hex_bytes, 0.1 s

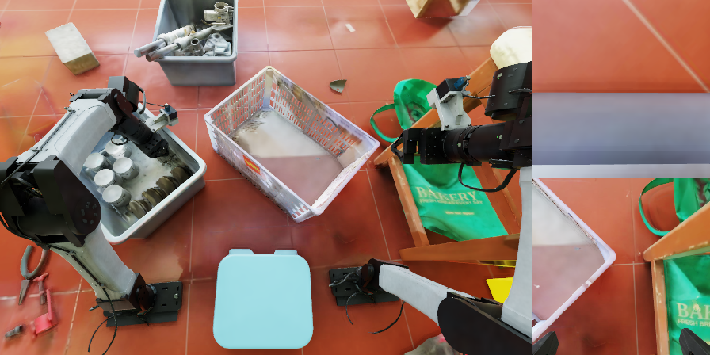R 344 410 241, -2 89 46, 100 -1 5, 95. L -316 636 352, 11 99 11, 74 0 -67, 57. Camera 709, 4 93 37, 100 -4 0

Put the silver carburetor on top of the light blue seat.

8008008008008008000007EB81E7017E57E97FCD55
